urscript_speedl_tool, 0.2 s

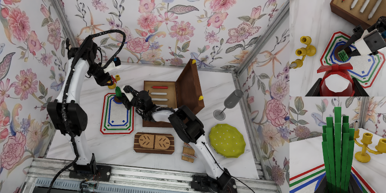R -134 811 527, -88 14 46, 47 3 88, 25. L -174 666 529, 37 90 22, 49 1 -87, 45. Camera 899, 1 84 54, 100 -2 0

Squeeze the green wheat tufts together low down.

speedl(in_tool([0.012, 0.008, -0.001, 0.37, 0.04, -0.06]), a=5) # right
rq_move(203) # right
speedl(in_tool([0.019, 0.018, 0.024, 0.03, -0.04, -0.02]), a=5) # left
rq_move(151) # left
